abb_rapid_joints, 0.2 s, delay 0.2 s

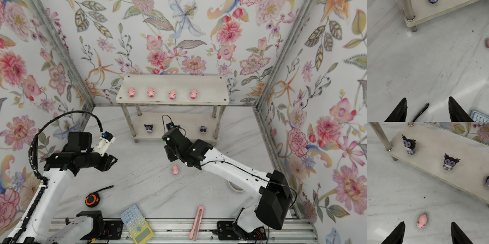R joints 52 87 76 -39 20 19, 293 -19 204, 63 26 -73, 42 -91 3, 59. L joints 1 58 54 -56 15 22, 249 267 177, 50 -25 -83, -43 -90 1, 55. Camera -125 -57 876, 64 0 -77, 0 -100 0
T_ROB_R: MoveAbsJ [52.0,86.8,75.5,-39.2,19.6,19.3], vmax, fine, tool0;
T_ROB_R: g_MoveTo 58.7;
T_ROB_L: MoveAbsJ [0.6,58.2,54.4,-55.7,15.1,22.3], vmax, fine, tool0;
T_ROB_L: g_MoveTo 54.7;

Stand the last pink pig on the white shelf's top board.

T_ROB_R: MoveAbsJ [60.5,88.0,64.2,-28.5,34.4,34.3], vmax, fine, tool0;
T_ROB_R: g_MoveTo 58.4;
